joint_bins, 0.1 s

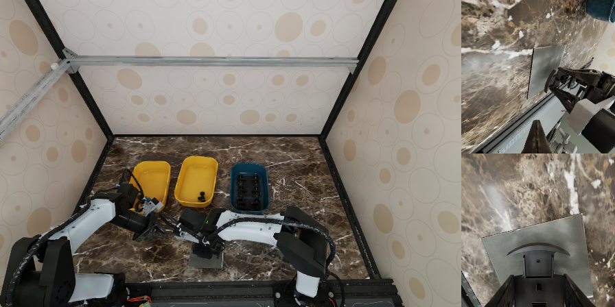R joints 66 104 69 -42 -1 -8, 148 35 44, 7 21 -98, 96 -27 1, 49. L joints -4 78 43 -60 47 -7, 174 167 92, -11 -73 -67, 14 -68 72, 0. Camera -116 -44 866, 65 -2 -76, -2 -100 2

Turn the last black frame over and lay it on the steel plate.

128 128 128 128 128 128 121 128 128 128 128 128 128 0
